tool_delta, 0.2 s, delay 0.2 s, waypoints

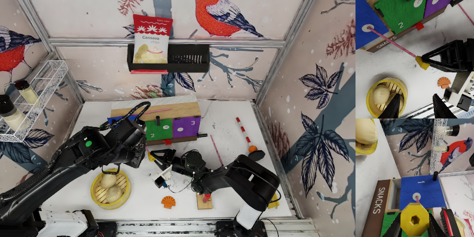R -90 704 371, -92 1 38, 4 -99 11, 29. L -139 605 324, 18 88 45, 92 1 -39, 41. Camera 883, 1 77 63, 100 -2 0

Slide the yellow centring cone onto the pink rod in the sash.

R497505505498499499471 L501501500501501500501
